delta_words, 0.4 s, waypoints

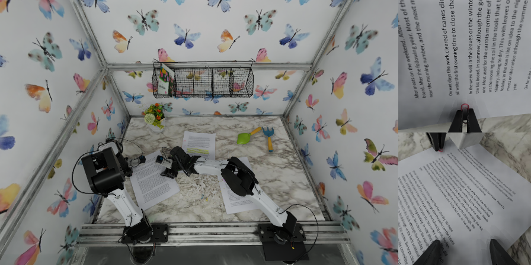R -199 874 436, -78 62 11, 12 -3 99, 60. L -388 874 405, 8 100 -6, 47 -9 -88, 7. Camera 890, 0 78 63, 100 0 0

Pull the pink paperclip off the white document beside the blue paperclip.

R right 14 down 28 near 4 tipnear 2 cw 1 tipright 4 close 1 L left 30 up 28 away 2 tipaway 1 tipleft 3 close 4
